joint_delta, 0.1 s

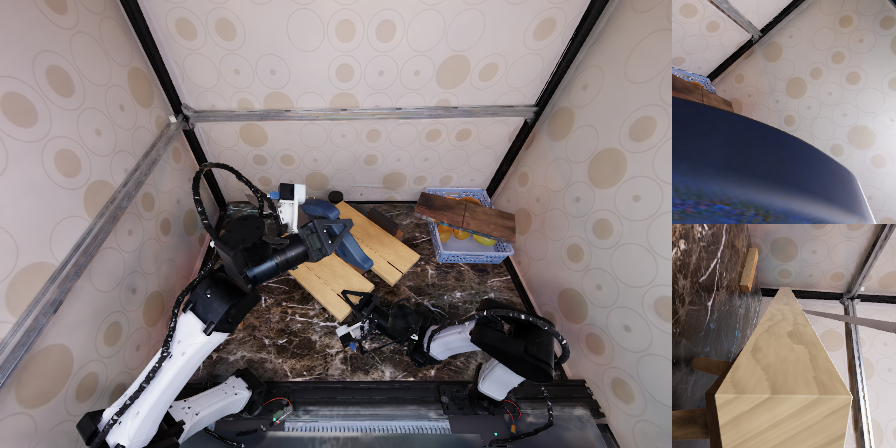R joints 59 96 25 68 8 -92, 235 46 151, 62 78 -7, 2 8 100, 19. L joints -39 58 78 -21 21 -51, 217 61 485, 52 -85 -1, -52 -33 79, 28. Camera -121 74 891, 65 0 -76, -1 -100 -1

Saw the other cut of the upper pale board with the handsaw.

R500487505534499500481 L501496493503500498472
